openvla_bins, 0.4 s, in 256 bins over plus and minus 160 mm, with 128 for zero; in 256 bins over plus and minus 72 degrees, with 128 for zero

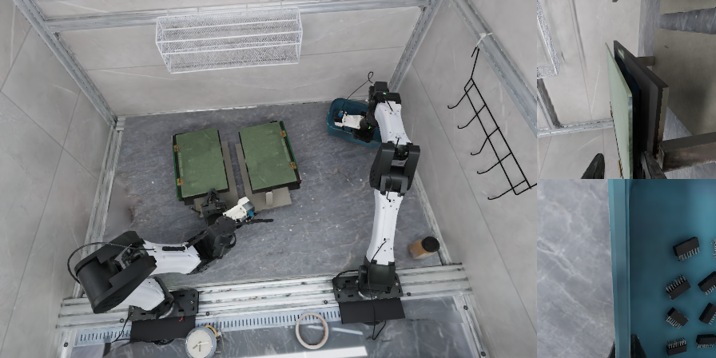R 332 -160 1121, -12 28 95, 36 -88 31, 3. L -171 49 925, -21 -76 62, 3 62 78, 27. Camera 973, -1 -47 -88

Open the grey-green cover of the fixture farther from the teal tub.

127 127 127 128 128 127 0 128 128 128 128 128 128 75
